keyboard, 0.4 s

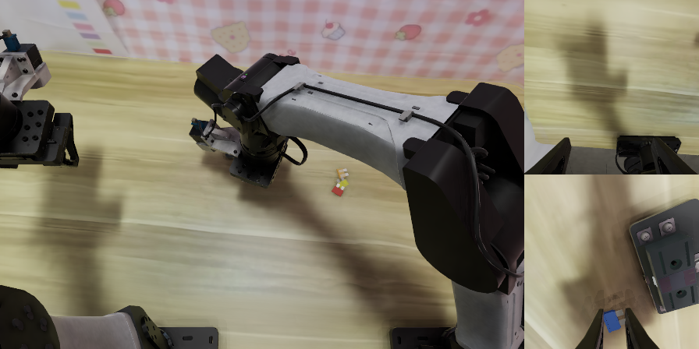R -5 593 244, -1 100 1, 38 -1 92, 21. L -285 432 194, -1 100 0, 100 1 0, 76. Camera 622, 0 93 37, 100 0 0

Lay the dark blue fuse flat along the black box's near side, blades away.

R> d1 f1 s1 x5
